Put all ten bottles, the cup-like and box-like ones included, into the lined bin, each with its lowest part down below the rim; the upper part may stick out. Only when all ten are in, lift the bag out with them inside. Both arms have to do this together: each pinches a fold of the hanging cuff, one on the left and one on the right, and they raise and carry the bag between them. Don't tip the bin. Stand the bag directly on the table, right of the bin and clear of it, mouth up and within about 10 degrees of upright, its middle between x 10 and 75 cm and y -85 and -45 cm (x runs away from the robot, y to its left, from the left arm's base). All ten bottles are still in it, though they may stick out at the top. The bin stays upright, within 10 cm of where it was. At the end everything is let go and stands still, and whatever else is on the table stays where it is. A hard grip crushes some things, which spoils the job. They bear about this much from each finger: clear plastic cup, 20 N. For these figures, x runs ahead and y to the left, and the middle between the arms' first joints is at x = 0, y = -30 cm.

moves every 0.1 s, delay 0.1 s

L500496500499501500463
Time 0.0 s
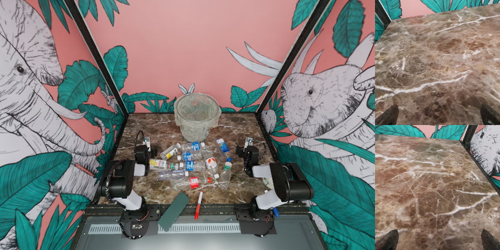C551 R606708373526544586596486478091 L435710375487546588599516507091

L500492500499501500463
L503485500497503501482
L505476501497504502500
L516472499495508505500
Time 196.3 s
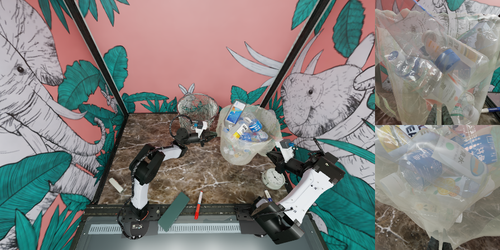C551 R600653330454547575585499553003 L547657360598479503502495400003

R501520498509495500498 L502516494508500498498
R499517499509495499498 L501513494508500497498
R497514499509495499498 L498510494508500497498
R497513499509496500498 L496508494508500497498
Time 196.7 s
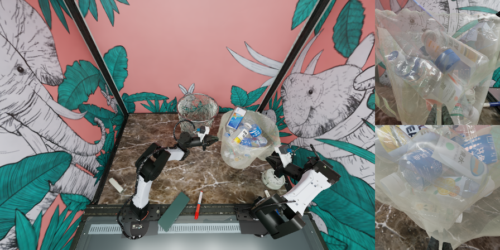C551 R603661330453547575585500553003 L550664359598481503502495400003

R496510498509496500498 L495505494509500497498
R495509498509496500498 L495504494508500497498
R495508499509496500498 L494503494508500497498
R494509499508496500498 L494503494508500498498
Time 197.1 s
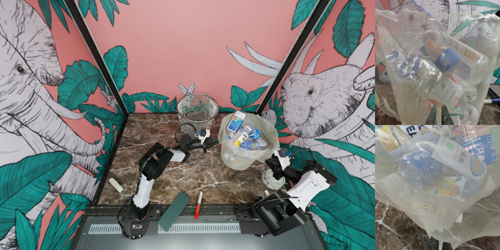C551 R604666329453545575585500553003 L551669359598481504503496400003

R494509499508497500498 L494504494507501498498
R494509498508497500498 L494504494507501498498
R494508499506497500498 L495505495506501498498
R494506500505497501498 L494504496504501498498
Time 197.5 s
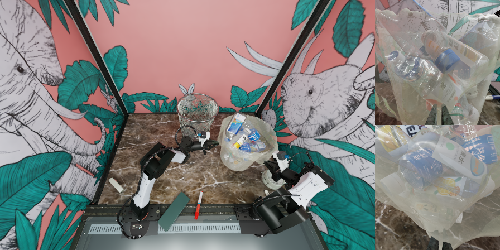C551 R605671329452544576584500554003 L551673358598482504503497400003

R494504501504497501498 L494502497504501498498
R493505501503497501498 L494503497503501499498
R493506501503497502498 L494504497
R493507501502498502498 L494505497502501499498
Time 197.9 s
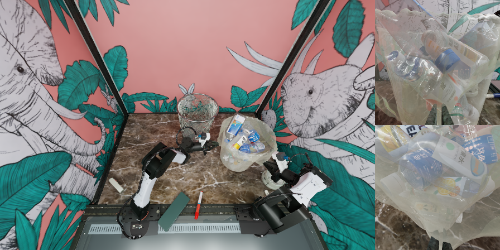C551 R605673329451544576584500554003 L551675358598482504504497400003

R493506500502498502498 L494504497
R493505499501498502498 L494503497
R493504498 L494503496
R493504498 L494502496
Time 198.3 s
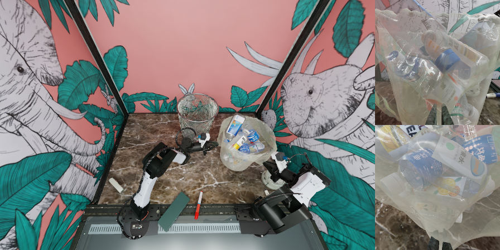C551 R605674330451543576584498555003 L551676358598482505504499400003

R493504498500499503498 L494503496
R493504498500499503498 L494502496
R493504497500499503498 L494502496
R492503497500499503498 L494502496
R492503497 L495502496
R492503497500499503498 L494502496
R493503497500499503498 L495502496
R493503497500499503498 L495502496
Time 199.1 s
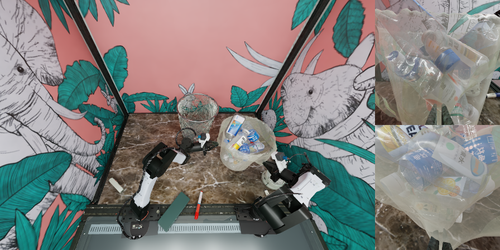C551 R605674330451543576584498555003 L551676358598481505505499400003

R493503497 L495502496
R493503497 L495502496
R493502497 L495502496
R493502497 L495502496
R493502497 L495502496
R494502497499499503498 L496502497
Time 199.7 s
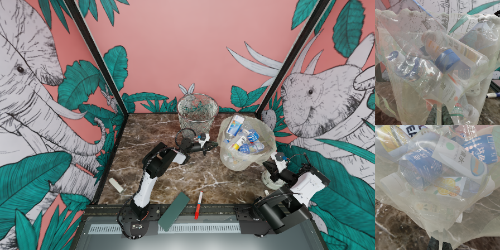C551 R605674330451542576583498555003 L551676358598481505505500400003

R494502497499499503498 L497501498
R494502497499499503498 L497501498499503501498
R494502497499499503498 L497501498499503501498
R495502497499499503536 L497501498499503501536
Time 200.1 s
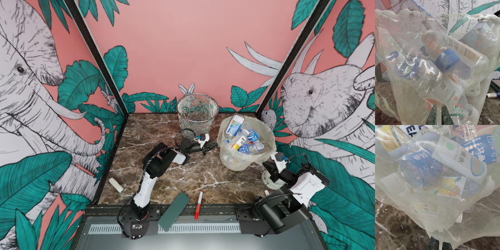C551 R605674330451542576583498555003 L551676358598481505505500400003

R495502497499499503536 L498501498499503501536
R494502497499500504523 L499501499499501501523
R493501497499500504500 L503499497
R493501497499500504500 L504498496
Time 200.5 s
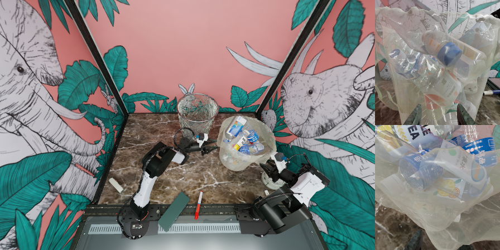C551 R605675330451543576583496556037 L549677358598482503502499400037

R493500497499500505500 L505497497
R493500496498500505500 L504497498
R493500495498500505500 L502496498
R498500488497501505500 L494496498
R502500482497502504500 L486495498
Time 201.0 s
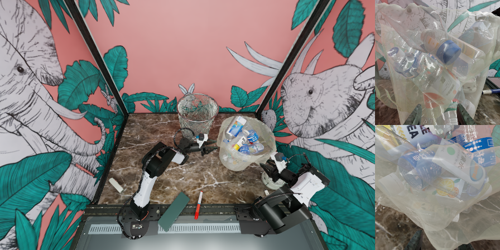C551 R606675330451543576583495556037 L548678358598483502502498400037

R504498481496505502500 L480490499
R500495483496505499500 L481483498503499497500
R496494486496504498500 L485475496505500496500
R495494488495504499500 L489472494506501496500
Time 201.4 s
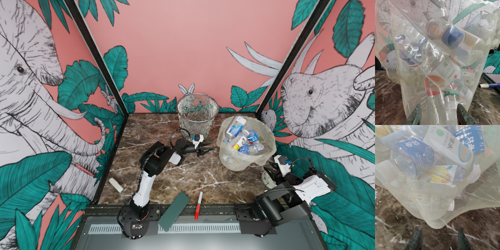C551 R610676326458547578586493550037 L542682358599485504503494400037

R495495490495504501500 L491473495506500496500
R494496493496503503500 L495476496505500497500
R494496493496503504500 L496478496505500497500
R495496493496503505500 L496479496504500497500
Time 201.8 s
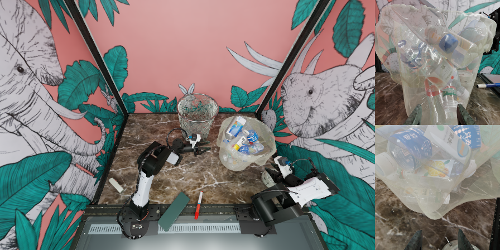C551 R612676324464552578587488548037 L538679358599484503502495400037

R497495493496504504500 L494478497504499498500
R496495493496504504500 L493478497504499498500
R493495494497503505500 L496478498505499498500
R491496496498503506500 L500481498504499498500
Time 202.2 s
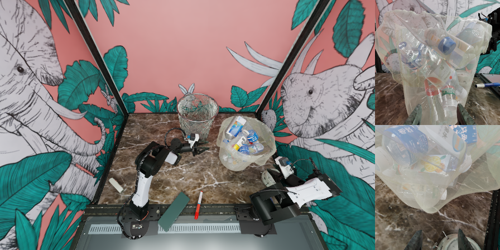C551 R614675322468554578588486545037 L536678358599484502502495400037

R490496497498502507500 L502484498504499498500
R490496497499502508500 L502485498503499498500
R491497497499501508500 L502485498503499498500
R491497498499501508500 L502485498503499498500
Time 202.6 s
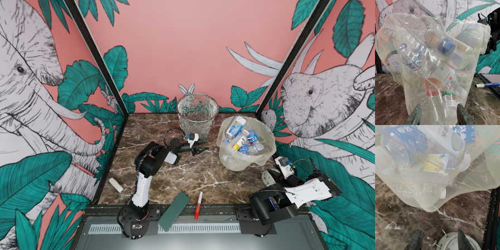C551 R614675322470555578588486544037 L535677358599484502502496400037

R490496498499501507500 L502485498503499498500
R490496498499501507500 L502485498503499498500
R491496498499501507500 L503486498503499498500
R491497498499501507500 L502490499502498499500
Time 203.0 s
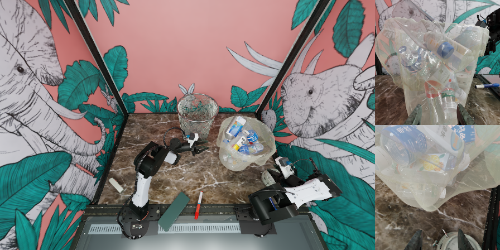C551 R614675322470555578589486544037 L535675357599483502501497400037

R491497498499501507500 L502496501
R491497498499501507500 L502499502
R491497498499501507500 L502501502
R491497498499501507500 L502501502
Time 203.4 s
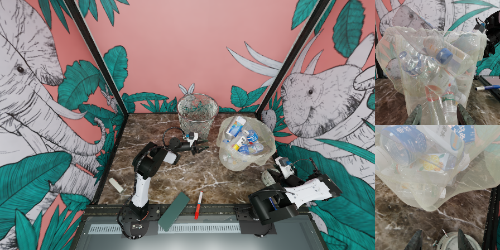C551 R613675322469555578589487544037 L535673357598482502502499400037

R491497498499501507500 L502501502
R493497499499501506500 L503501502
R495498499500500504500 L503501502
R497498500 L502500502
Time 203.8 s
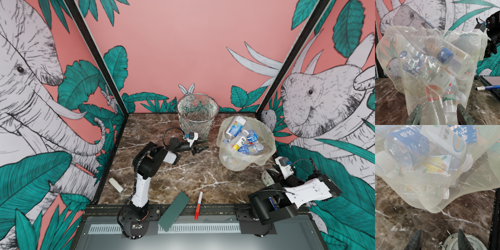C551 R612675322467554577589491544037 L535673357598482503502498400037

R498498500 L502500501
R498498500 L502500501
R498498500 L502500500
R499498500 L502500500
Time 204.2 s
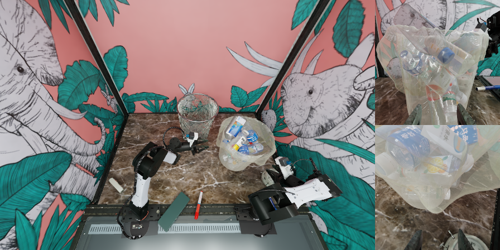C551 R611674321467554577589492544037 L535674358598482503503498400037

L502500501
L502500501
R499498500 L502500500
R499498500 L502500501
R499498500 L502500501
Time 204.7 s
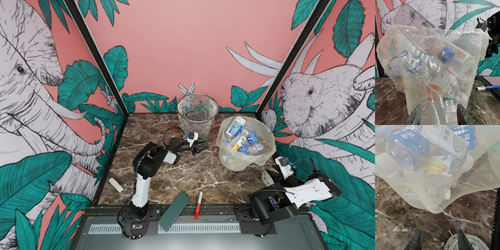C551 R611674321467554577590492544037 L535674358598482503503498400037

R498498500 L502500500
R498498500 L502500500
R498498500 L502500500
R499498501 L502500500
R499498500 L502500500
R498498500 L502500500
R498498500
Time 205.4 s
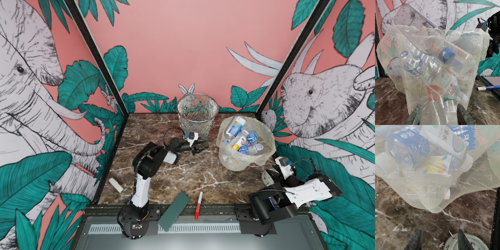C551 R612674321467554577589492544037 L535674358598482503503498400037

R498498500
R498498501
R498498501
R498498500
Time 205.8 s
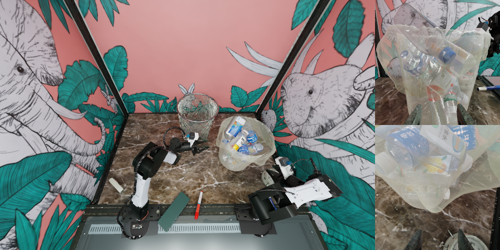C551 R612674321467554577589491544037 L536674358598483504504498400037

R499498500
R498498500
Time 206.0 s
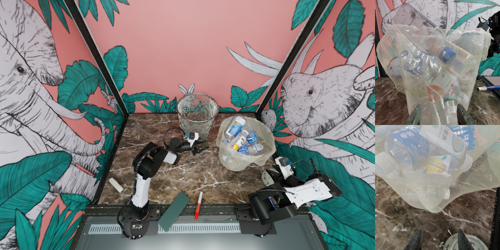C551 R612674321467554577589491544037 L536674358598483504504498400037

done
